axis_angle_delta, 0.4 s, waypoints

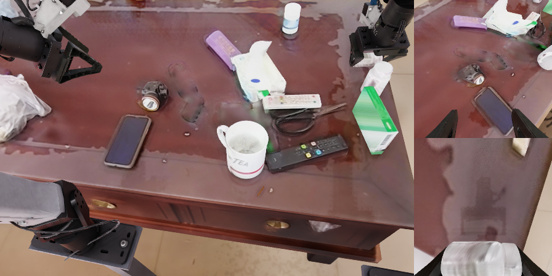R 530 -250 35, 20 4 -98, 18 -98 -1, 68. L 269 324 218, 51 -48 -71, -68 -73 1, 63. Camera -109 -10 554, 55 18 -81, 19 -98 -9

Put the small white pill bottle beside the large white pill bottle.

right position: 1.5 -0.4 -1.9; rotation: 0.15 -0.92 -0.35 1.8; gripper: 5.4
left position: 0.0 0.0 0.0; gripper: 6.4
